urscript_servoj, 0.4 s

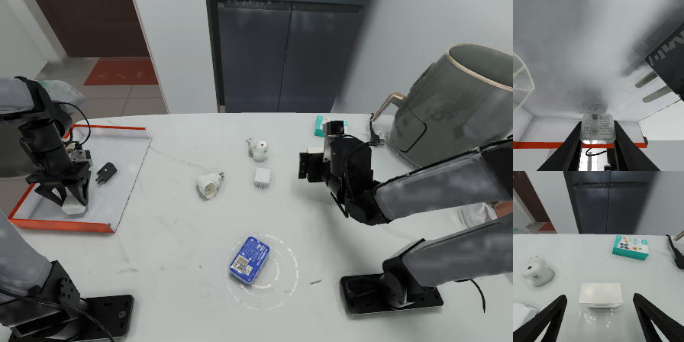R joints 25 81 14 40 22 10, 329 -223 77, 90 1 -43, 1 -100 0, 91. L joints 14 113 74 -72 -3 10, 250 387 35, -37 -2 -93, 6 -100 0, 39. Camera -84 -2 563, 60 -8 -79, -9 -100 4
servoj([0.4309, 1.4152, 0.2498, 0.7047, 0.3836, 0.1784]) # right
rq_move(3) # right
servoj([0.2442, 1.9649, 1.2927, -1.2646, -0.0536, 0.1734]) # left
rq_move(146) # left

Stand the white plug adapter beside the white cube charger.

servoj([0.4495, 1.0731, 0.3033, 0.2040, 0.4060, 0.1911]) # right
rq_move(0) # right
servoj([-0.0264, 1.6121, 1.1411, -1.1544, 0.0285, -0.1513]) # left
rq_move(164) # left
